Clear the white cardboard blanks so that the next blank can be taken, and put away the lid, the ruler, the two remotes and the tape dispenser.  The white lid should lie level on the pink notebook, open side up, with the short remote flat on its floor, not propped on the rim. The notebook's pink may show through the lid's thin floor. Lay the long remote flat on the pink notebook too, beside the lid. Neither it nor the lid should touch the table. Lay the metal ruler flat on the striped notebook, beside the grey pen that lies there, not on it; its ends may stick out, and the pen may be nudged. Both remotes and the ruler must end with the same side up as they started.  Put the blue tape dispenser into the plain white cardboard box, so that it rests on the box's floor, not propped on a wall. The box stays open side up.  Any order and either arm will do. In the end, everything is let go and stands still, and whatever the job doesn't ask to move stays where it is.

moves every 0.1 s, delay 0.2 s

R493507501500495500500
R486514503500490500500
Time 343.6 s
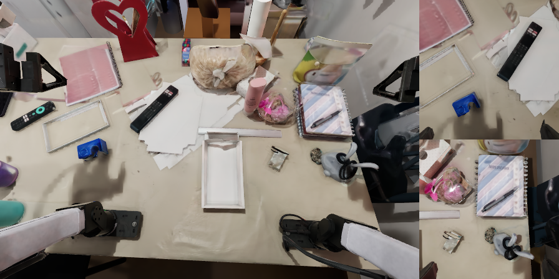C568 R585570302503589546600501493092 L409568311504588547600499494092

R472527506501479500500
R458534507503469500500
R447542506503462501485
R443545506502458501485
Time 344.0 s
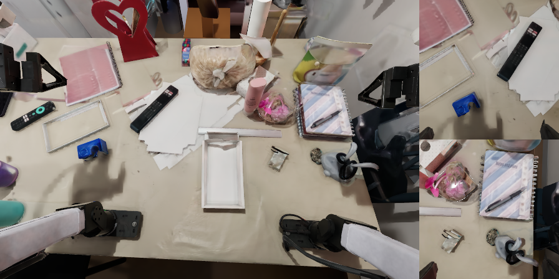C568 R581577304498590545600501504092 L409568311504588547600499494092

R441547506502455501478
R441547506503454502485
R441550506502454502482
R440553506501454502489
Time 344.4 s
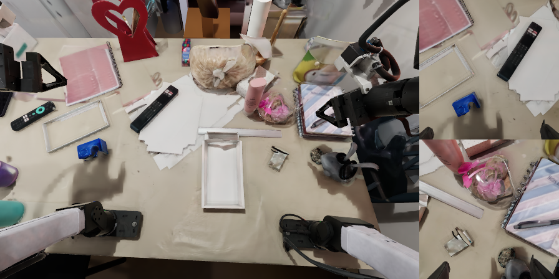C568 R564593307480589541590500543066 L409568311504588547600499494092

R441552505500454502493
R443550504501455502500
R449543503501459503500
R455538501501464503500
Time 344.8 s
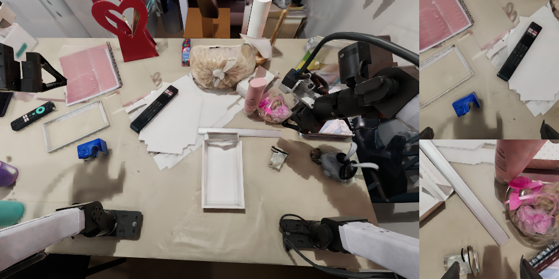C568 R546611311463589528562501579051 L409568311504588547600499494092

R465527500502471503500
R471518501503477504500
R481506503503485504500
R487500503503491504500
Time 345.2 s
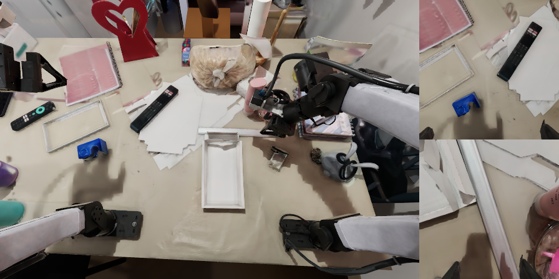C568 R534625311455589512532504595050 L409568311504588547600499494092

R490495505503494503500
R491494505503496503500
R491494505503497503500
R491494505503497503500
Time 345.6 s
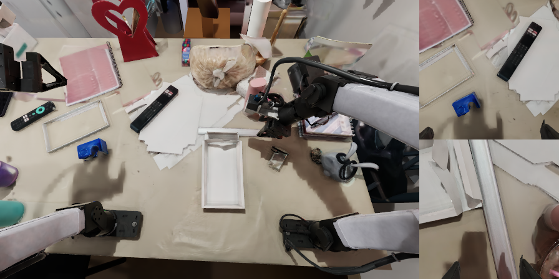C568 R533627311454588509525504597050 L409568311504588547600499494092

R492494505502497503500
R495496504
R498498502
hold
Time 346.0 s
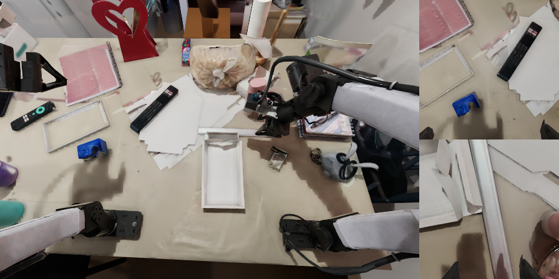C568 R531626312452587509522502597050 L409568311504588547600499494092

hold
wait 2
R498515501
R495527502
R496528498
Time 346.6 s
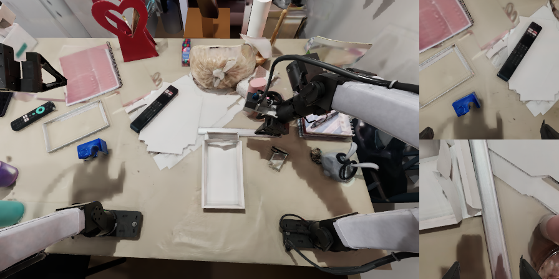C568 R530626312451587509522502598050 L409568311504588547600499494092

R499533490495500498500
R499530492496501498500
R499530492496501498500
R500528490495501498500
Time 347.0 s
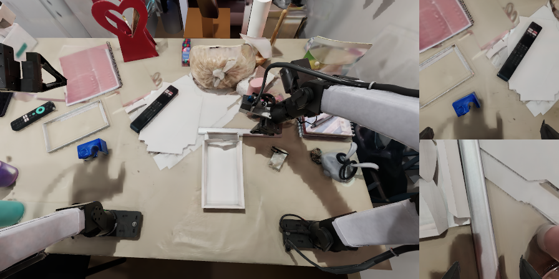C568 R528632316450586512520498598050 L409568311504588547600499494092

R502521490495502498500
R503519491495502498500
R503518492496502498500
R503517492496502498500
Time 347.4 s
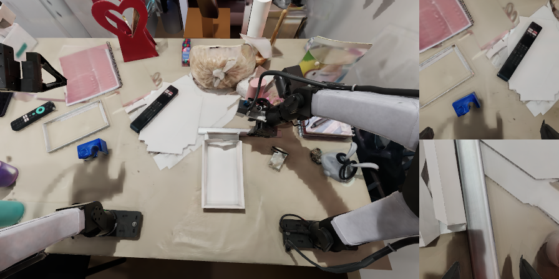C568 R527638316450586511519499598050 L409568311504588547600499494092

R504516490496502498500
R504517490496503498500
R504515489496503498500
R505517488495503498500
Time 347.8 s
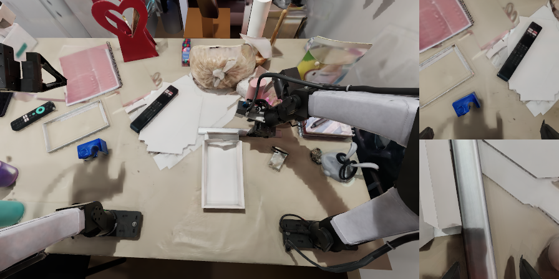C568 R526640317450586511519498598050 L409568311504588547600499494092

R505517489496502498500
R505515490496502498500
R505513489495502498500
R505510490496502498500
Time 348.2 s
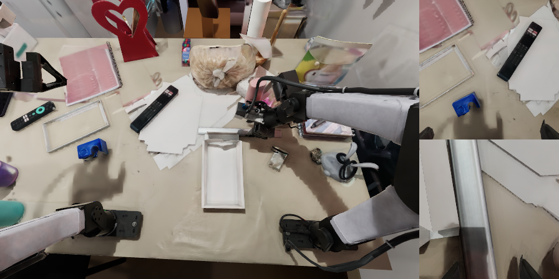C568 R526642317450586511519498598050 L409568311504588547600499494092

R505509490496502498500
R504509490496502498500
R505509491496502498500
R504508492497502498500
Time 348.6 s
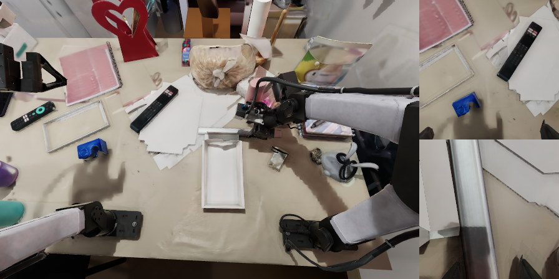C568 R526643316450586510519499598050 L409568311504588547600499494092

R503505495
R503503498
R502502499
R502502498
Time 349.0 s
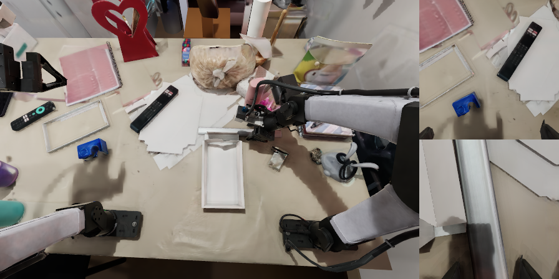C568 R527645315450586509520502598050 L409568311504588547600499494092

R502502499
R502502498
R502502498
R502502498
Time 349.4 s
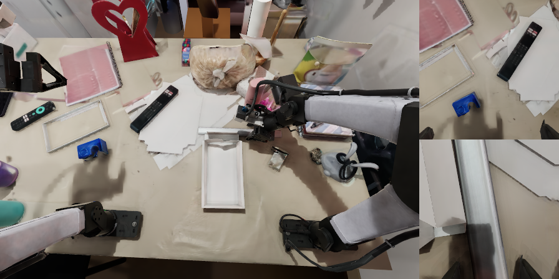C568 R527645315450586509520502598050 L409568311504588546600499494092

R502502498
R501502498
R502502498
R501502499
R501502499
R501502499499500499491
R501502499499500499491
R501501500500500500482
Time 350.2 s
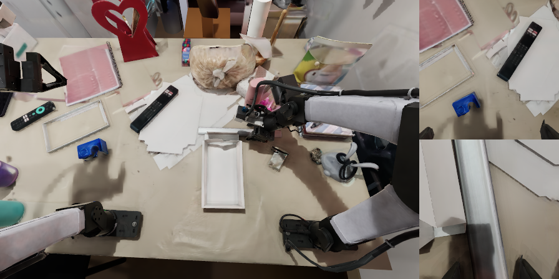C568 R527645315450586509521501598048 L409568311504588546600499494092

R501501501500500500482
R502501500500500499482
R502502500500500499482
R502501501500500499482
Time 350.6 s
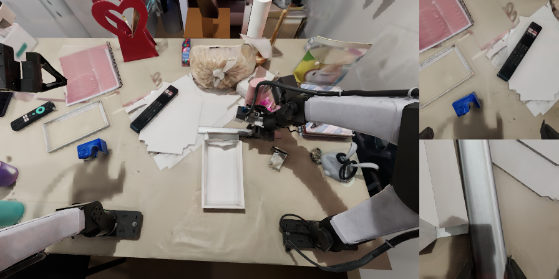C568 R527645314450586509521502598030 L409568311504588546600499494092

R502501501500500499491
R502501501500500499491
R496481512501500499491
R491460523
